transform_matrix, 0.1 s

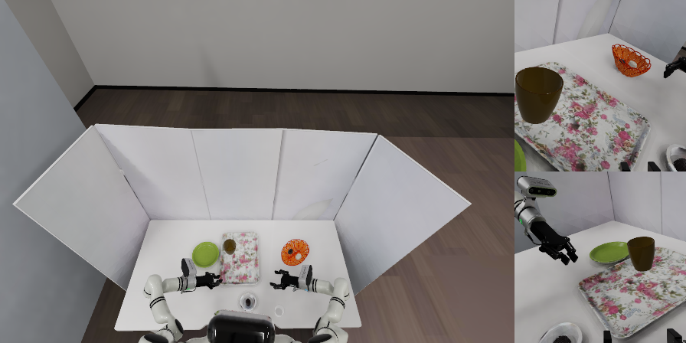R 342 -156 109, 29 85 -45, 89 -40 -20, 61. L 341 131 96, 29 -77 -57, -81 -51 29, 23. Camera -51 -27 1339, 67 -2 -74, 0 -100 3
right matrix: 0.346 0.893 0.286 0.342 0.342 -0.404 0.849 -0.156 0.874 -0.196 -0.445 0.109; gripper: 0.061
left matrix: 0.516 -0.807 0.288 0.341 -0.374 -0.515 -0.772 0.131 0.771 0.290 -0.567 0.096; gripper: 0.023

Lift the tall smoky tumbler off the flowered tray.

left matrix: 0.523 -0.794 0.309 0.369 -0.422 -0.557 -0.715 0.119 0.740 0.243 -0.627 0.104; gripper: 0.022
